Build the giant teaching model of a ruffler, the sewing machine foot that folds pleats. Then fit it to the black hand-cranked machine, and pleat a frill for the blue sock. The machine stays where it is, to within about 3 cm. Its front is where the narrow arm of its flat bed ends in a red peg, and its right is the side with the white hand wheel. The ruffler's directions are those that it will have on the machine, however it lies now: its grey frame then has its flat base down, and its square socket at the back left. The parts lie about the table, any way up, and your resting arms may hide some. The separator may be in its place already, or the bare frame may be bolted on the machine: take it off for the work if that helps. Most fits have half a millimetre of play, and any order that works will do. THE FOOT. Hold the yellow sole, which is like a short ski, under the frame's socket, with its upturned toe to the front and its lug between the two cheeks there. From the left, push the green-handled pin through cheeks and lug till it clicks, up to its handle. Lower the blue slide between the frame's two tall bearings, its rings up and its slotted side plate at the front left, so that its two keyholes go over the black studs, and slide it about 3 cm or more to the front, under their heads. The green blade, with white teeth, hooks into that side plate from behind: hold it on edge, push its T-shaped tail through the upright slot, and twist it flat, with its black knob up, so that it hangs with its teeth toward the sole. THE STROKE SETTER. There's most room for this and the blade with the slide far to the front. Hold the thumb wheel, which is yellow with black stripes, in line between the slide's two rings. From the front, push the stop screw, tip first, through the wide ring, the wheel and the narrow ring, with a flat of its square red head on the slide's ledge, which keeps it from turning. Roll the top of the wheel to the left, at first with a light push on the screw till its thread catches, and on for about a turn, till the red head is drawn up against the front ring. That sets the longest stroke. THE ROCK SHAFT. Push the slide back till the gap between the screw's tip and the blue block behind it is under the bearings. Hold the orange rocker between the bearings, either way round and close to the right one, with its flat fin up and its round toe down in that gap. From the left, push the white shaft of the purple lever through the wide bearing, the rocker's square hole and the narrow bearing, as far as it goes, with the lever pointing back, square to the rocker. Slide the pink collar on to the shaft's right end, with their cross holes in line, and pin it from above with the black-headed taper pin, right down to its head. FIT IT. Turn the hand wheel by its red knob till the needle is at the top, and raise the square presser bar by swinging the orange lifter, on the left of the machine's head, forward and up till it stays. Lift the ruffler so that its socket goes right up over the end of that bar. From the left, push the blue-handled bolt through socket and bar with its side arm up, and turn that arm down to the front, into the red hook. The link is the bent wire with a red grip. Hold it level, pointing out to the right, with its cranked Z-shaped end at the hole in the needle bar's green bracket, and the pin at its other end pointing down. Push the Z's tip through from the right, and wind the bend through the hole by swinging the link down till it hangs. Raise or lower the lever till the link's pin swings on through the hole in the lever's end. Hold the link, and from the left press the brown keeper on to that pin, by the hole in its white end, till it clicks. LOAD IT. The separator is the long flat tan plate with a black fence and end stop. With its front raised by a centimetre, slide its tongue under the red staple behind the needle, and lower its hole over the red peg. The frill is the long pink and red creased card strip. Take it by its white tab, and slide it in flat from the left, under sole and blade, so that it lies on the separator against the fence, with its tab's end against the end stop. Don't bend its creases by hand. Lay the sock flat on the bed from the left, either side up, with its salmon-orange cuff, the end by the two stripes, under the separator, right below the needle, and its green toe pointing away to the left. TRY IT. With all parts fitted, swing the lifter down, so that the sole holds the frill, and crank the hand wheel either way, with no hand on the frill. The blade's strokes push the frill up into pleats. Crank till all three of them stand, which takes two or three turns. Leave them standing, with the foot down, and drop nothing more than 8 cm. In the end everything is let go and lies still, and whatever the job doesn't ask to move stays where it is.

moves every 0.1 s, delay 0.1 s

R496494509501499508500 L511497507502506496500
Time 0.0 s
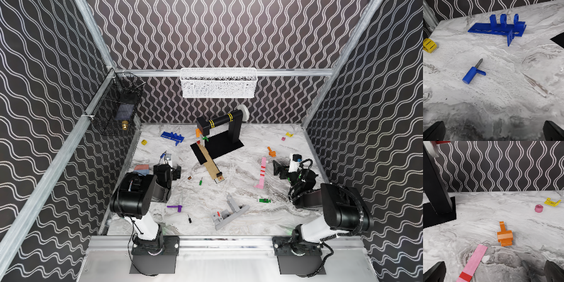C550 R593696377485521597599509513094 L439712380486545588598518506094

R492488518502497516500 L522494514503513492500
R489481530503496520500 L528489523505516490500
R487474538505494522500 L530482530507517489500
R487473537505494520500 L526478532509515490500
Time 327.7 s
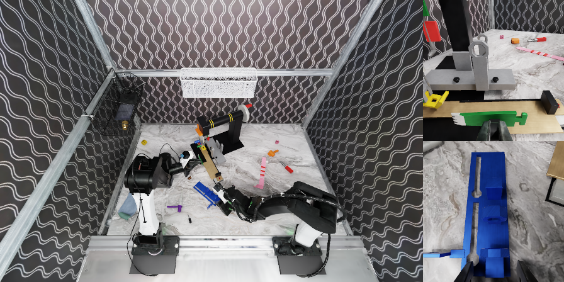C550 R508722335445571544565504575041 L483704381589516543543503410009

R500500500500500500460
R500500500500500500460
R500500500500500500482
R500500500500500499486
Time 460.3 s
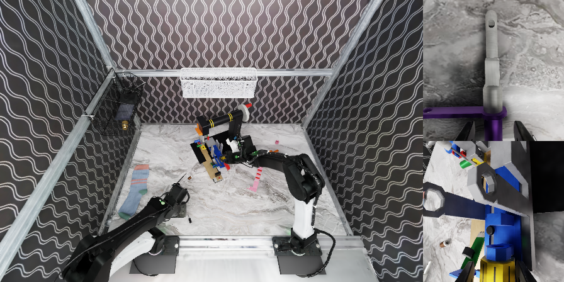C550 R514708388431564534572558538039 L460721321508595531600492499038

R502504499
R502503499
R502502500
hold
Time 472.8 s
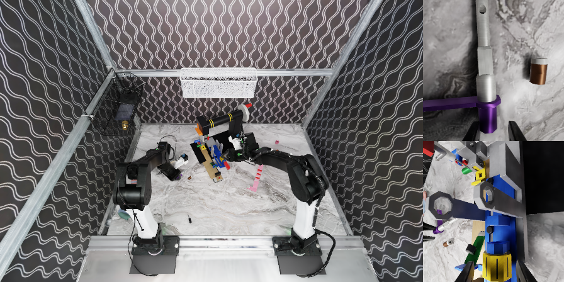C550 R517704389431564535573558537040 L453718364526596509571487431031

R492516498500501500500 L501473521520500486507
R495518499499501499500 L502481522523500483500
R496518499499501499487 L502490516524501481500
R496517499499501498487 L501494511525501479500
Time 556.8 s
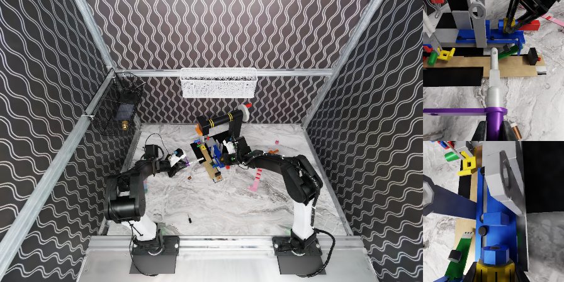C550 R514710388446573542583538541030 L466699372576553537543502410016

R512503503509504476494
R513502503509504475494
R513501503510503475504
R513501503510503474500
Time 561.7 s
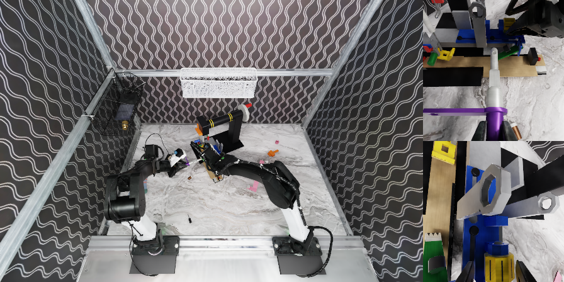C550 R512705387512568573578448535039 L466699372576553537543502410016

R492497498492496513515
R494492499490496519509
R492489499488495525500
R494487499489495527500
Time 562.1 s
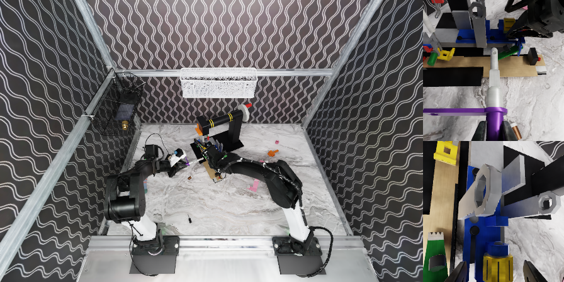C550 R512705387505573569582458538054 L466699372576553537543502410016

R494486500489495528500
R497487502489496528500
R496489503489496527500
R495490501489496527500
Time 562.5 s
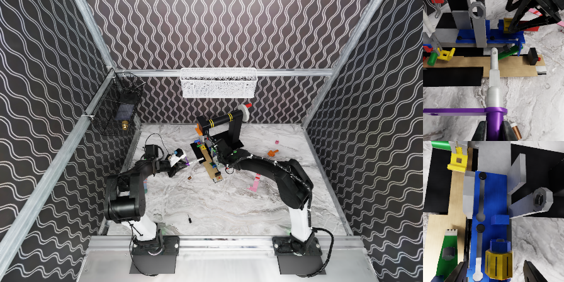C550 R513703387486579560589483543054 L466699372576553537543502410016

R494490500489496527500
R494488501489495528500
R494486502490495528500
R494485503490495528486
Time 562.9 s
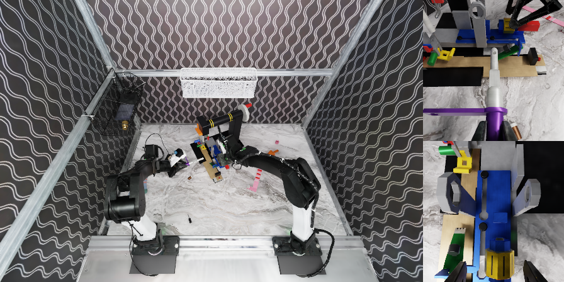C550 R515703387468581550590509544054 L466699372576553537543502410016

R494485502491495528486
R494484502491495529492
R494484502491495529500
R499487504494497522500
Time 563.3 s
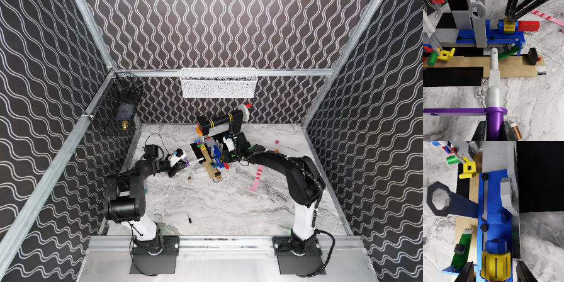C550 R516704388450576541585534541041 L466699372576553537543502410016

R504490505497499515500
R499493503500498509500
R494493502502497507500
R491495502503497506500
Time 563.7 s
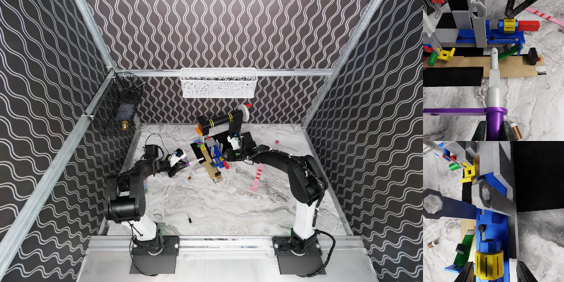C550 R518704389442572538581546537041 L466699372576553537543502410016

R491500501502497505500
R491505500501498504500
R491507499501497503500
R491507498500497503500
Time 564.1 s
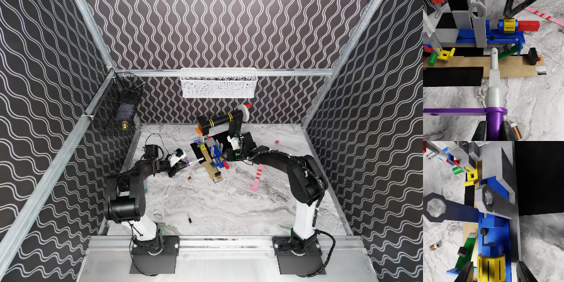C550 R517704390440570539580548537041 L466699372576553537543502410016

R491509498500497502500
R491511498500497502500
R492512498
R493515497498497501500
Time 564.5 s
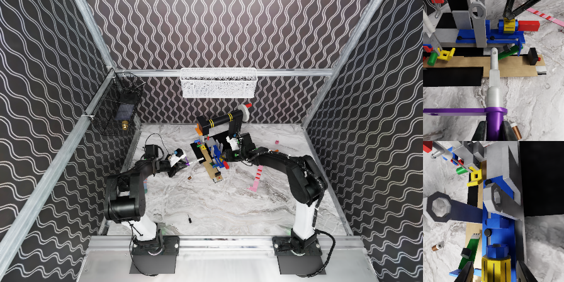C550 R516704389439568540579548538041 L466699372576553537543502410016

R494516497498497500500
R495515498498498500500
R496513498498498500500
R496512499
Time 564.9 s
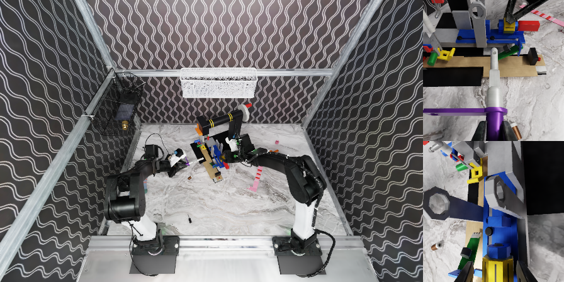C550 R515705388439569539579548538041 L466699372576553537543502410016

R497511500
R497511500
R497511500
R497509499
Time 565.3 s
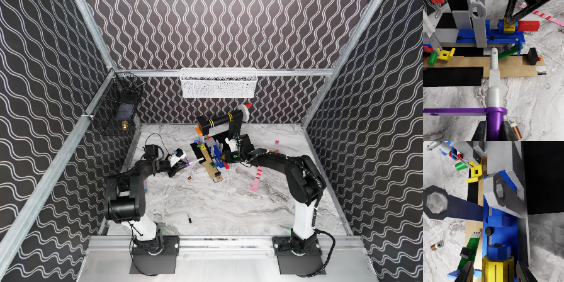C550 R515706388439569539579549538041 L466699372576553537543502410016

R498504499
R498499500
R498498500
R498499500
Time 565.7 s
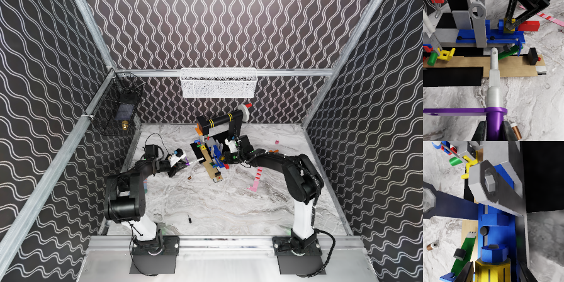C550 R515708388439570537579549538041 L466699372576553537543502410016

R499499500
hold
hold
hold
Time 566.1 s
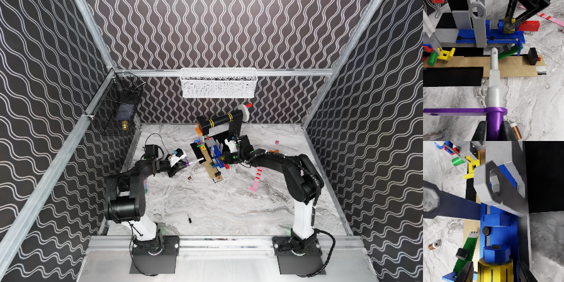C550 R514708388438569537578549538041 L466699372576553537543502410016

R500500500500500500483
R500500500500500500483
R500500500500500500491
R500500500500500500493
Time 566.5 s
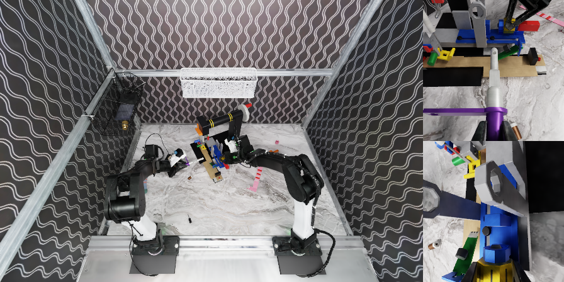C550 R514708388438569537578549539031 L466699372576553537543502410016

R500500500500500500493
R500500500500500500493
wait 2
R503502501502501496490
R507504502503502492490
R507504502505503488504
R506503501506503485500
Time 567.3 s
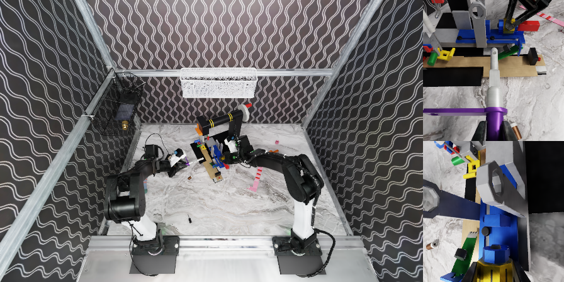C550 R514708388439570538579547540031 L466699372576553537543502410016

R507504500506504482490
R510504499507504480490
R511504498507504478504
R512504498508504476500
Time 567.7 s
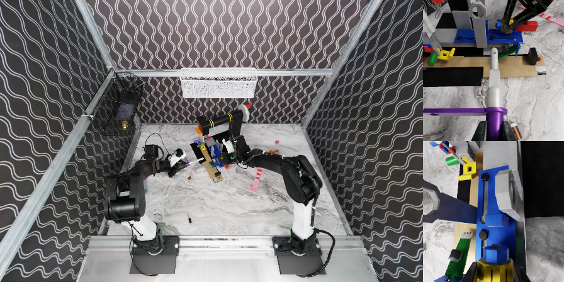C550 R514708389448573544584534542031 L466699372576553537543502410016

R512503498508504475490
R512503499508504475490
R513503499508504476504
R513503499508504475500
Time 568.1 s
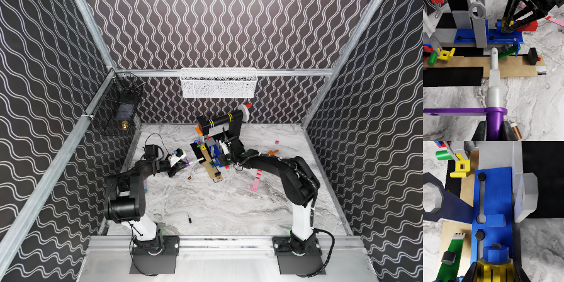C550 R514708389463577552589514543031 L466699372576553537543502410016

R513502499509504475490
R514502499509504475490
R514501499509504475490
R514500499509504475504
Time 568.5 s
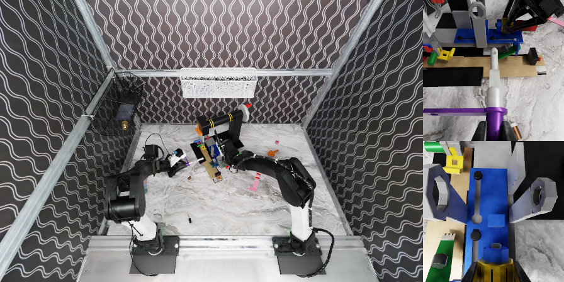C550 R514708389478577559590493542031 L466699372576553537543502410016

R514500499509505475490
R513500499509505475493
R513499499508505477493
R512499499507504478493
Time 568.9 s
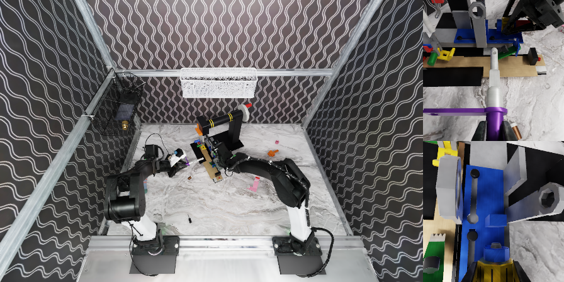C550 R514708389491575566588475541031 L466699372576553537543502410016

R511498499507504480490
R511497499507504481490
R508499498505503485490
R505500498503502489504
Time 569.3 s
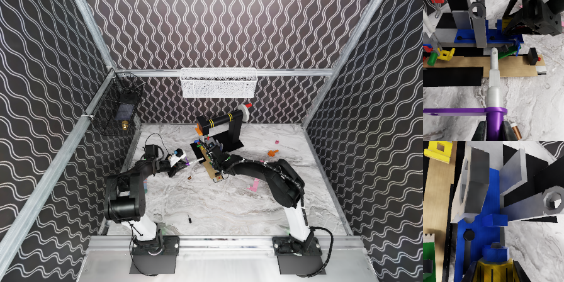C550 R514708389504570571582457537031 L466699372576553537543502410016

R505500498501502492500
R505500498501502494490
R505500498500502496514
R505500498500502496508
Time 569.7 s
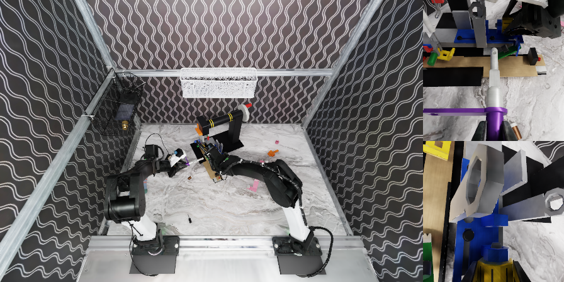C550 R514708389507568573580452537033 L466699372576553537543502410016

R505500498500502496505
R505499498500503496500
R506498500501503497500
R506497501501503498500
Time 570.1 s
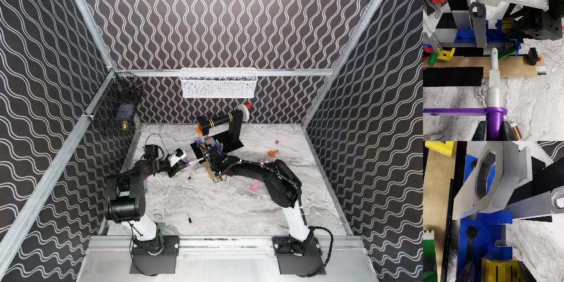C550 R514709388508569572579451537039 L466699372576553537543502410016

R505498501501502499500
R503498500
R502498499500502500500
R499496497
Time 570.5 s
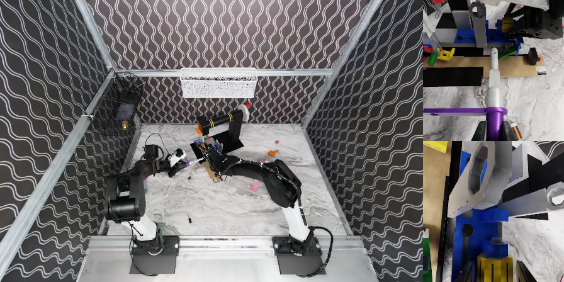C550 R515709388511568572578449536039 L466699372576553537543502410016

R497493495499501499500
R493489494
R492487493
R491488495500500501500
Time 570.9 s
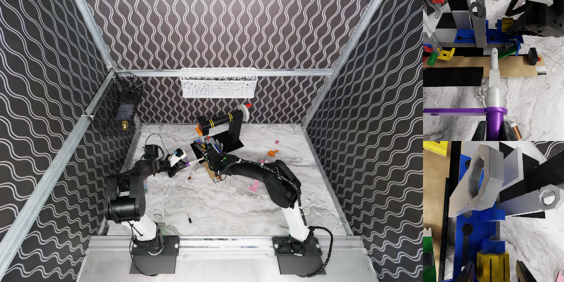C550 R514706387512568572579449535039 L466699372576553537543502410016

R492489497501499501500
R495493499
R497496500
R498497500
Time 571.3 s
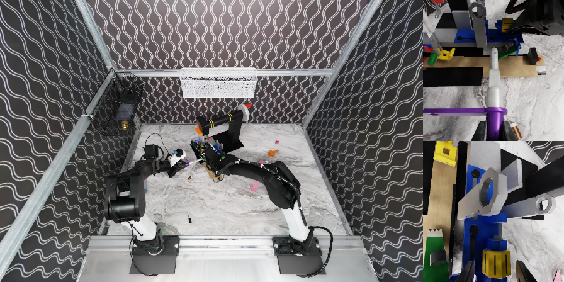C550 R512704387512568572579449535039 L466699372576553537543502410016

R499497500
R499497500
R498497500
R498497500
R499497500
R498497500
R498497500
R499497500
R499497500
R499497500
R499498500
R499498500
R499498500
R500498500
R500498500
R500498500
R500498500
R500498500
R496499500496499507515
R493500500493497513515
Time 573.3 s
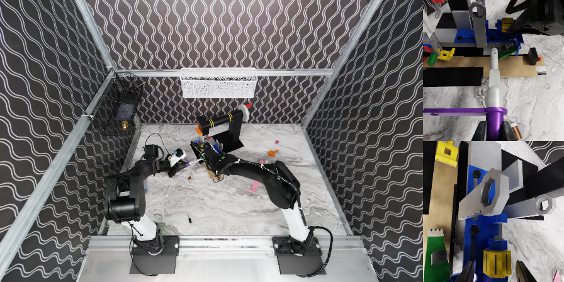C550 R512704386511568572578449536042 L466699372576553537543502410016

R494496501490497519509
R493492502489497524500
R495493501489497526500
R498495501488498527500
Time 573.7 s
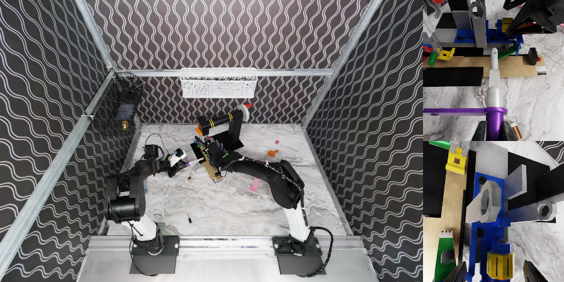C550 R510702387502573568583461540054 L466699372576553537543502410016

R500500499488498526500
R499501499487497526500
R498501498487497526500
R497499498488497527500
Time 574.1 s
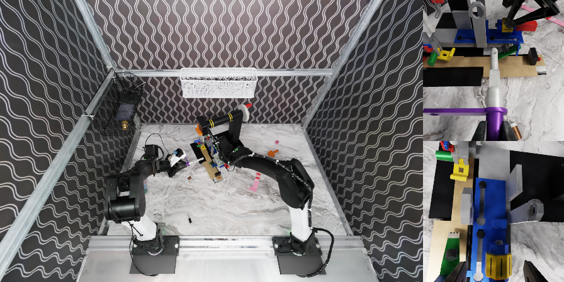C550 R512700388484578560589484543054 L466699372576553537543502410016

R496498498488497527500
R496497498488496527500
R495496499489496528486
R496496499489496528486
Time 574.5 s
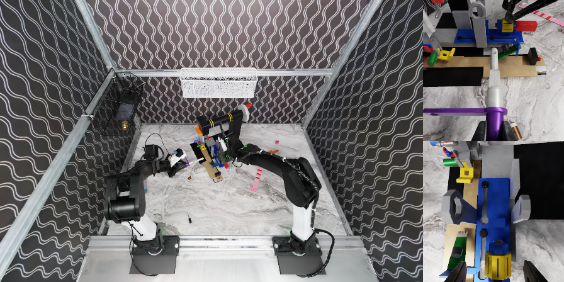C550 R514701389465579550589512544051 L466699372576553537543502410016

R496495498489496528492
R495493499489496528500
R500496499492498521500
R505500500494499514500
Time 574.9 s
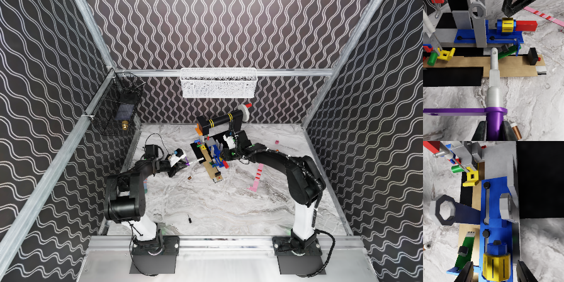C550 R516701390448574542584536541041 L466699372576553537543502410016

R501501499497499509500
R496501499499499507500
R492504498500498506500
R492509497500498505500
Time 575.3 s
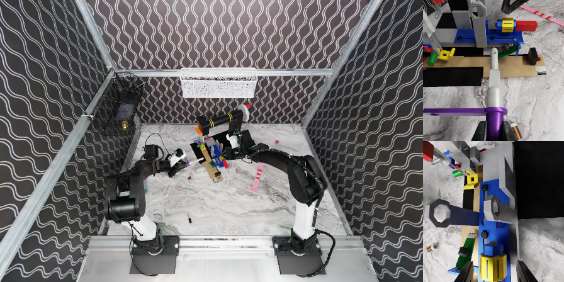C550 R517701391443572541582542539041 L466699372576553537543502410016

R493514496499498504500
R492516494498498504500
R492516494498498503500
R492517494497498503500
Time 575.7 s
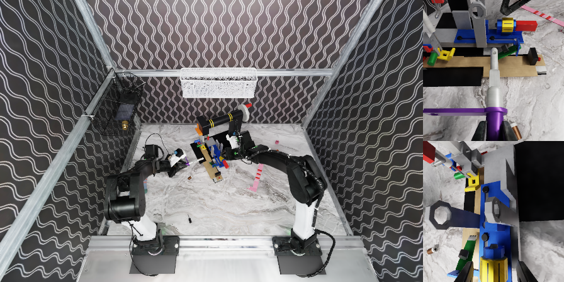C550 R516702391442570542581543539041 L466699372576553537543502410016

R492519494497498502500
R493520495497499502500
R494524493496498501500
R495526492495498501500
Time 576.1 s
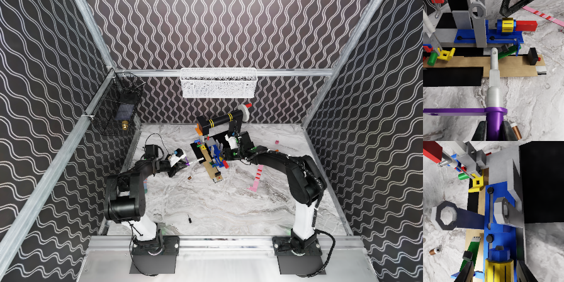C550 R515702391441569543580544540041 L466699372576553537543502410016

R497526493495498500500
R498524494495499500500
R497522494495499500500
R497521494495499500500
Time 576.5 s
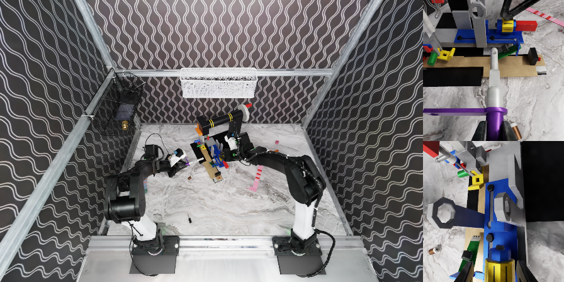C550 R514703390441569542580544540041 L466699372576553537543502410016

R498521494496499500500
R498521495496499500500
R499519495496499500500
R499512497497499501500
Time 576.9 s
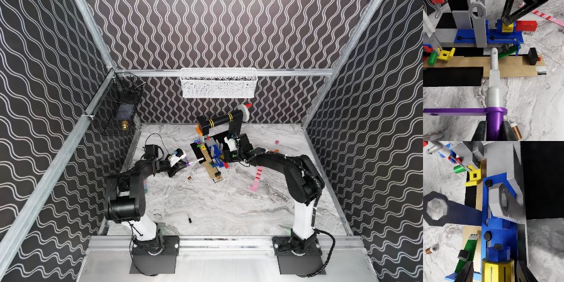C550 R514707389442570541581544539041 L466699372576553537543502410016

R498502498
R498497500
R499497500
R500498500
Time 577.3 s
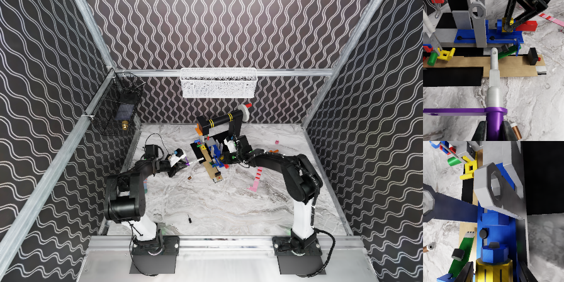C550 R514709389441570539580546539041 L466699372576553537543502410016

hold
hold
hold
R501499500500500500486
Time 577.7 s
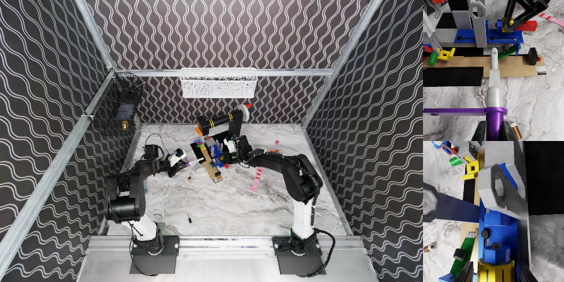C550 R514709389440570539579546539041 L466699372576553537543502410016

R501499500500500500486
R501499500500500500492
R501499500500500500495
R501499500500500500495
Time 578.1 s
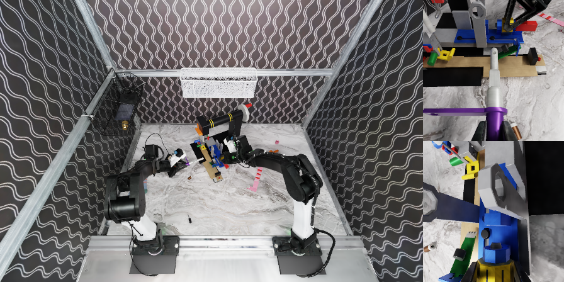C550 R514709389440570539580546539032 L466699372576553537543502410016

R500499500500500500495
R500499500500500500505
hold
R503501500501501495500
R507504501502502491500
R508503501504503488500
R507502501506503485500
R508502501507503481500
R510502501508503478500
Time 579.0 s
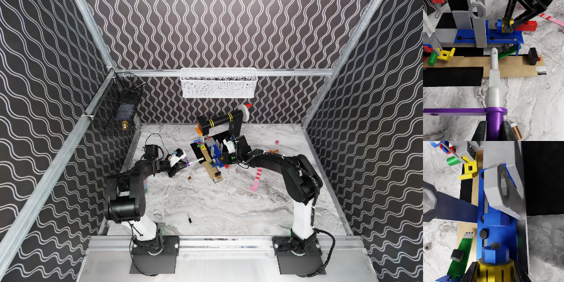C550 R514709389443571541582542540032 L466699372576553537543502410016

R510502501508503476500
R511501501509503475500
R511501501510503475500
R511501501510503475500
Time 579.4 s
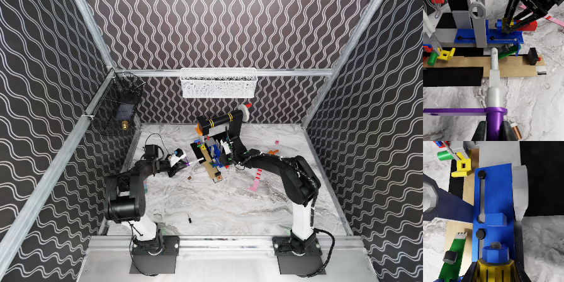C550 R514709389458577548588522542032 L466699372576553537543502410016

R512501501510503474500
R512501500510504474500
R513501501510504473500
R513501501510503473500
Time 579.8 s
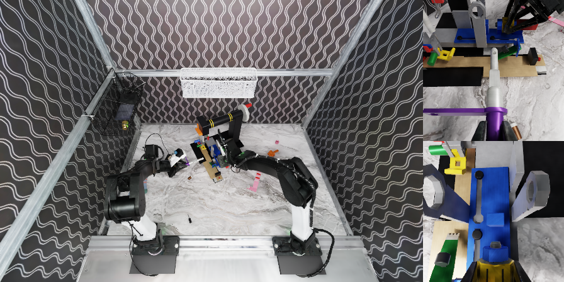C550 R514708389472577557591502542032 L466699372576553537543502410016

R513500501509503472500
R513500501509504472500
R511500500509503473500
R510502500509503474500
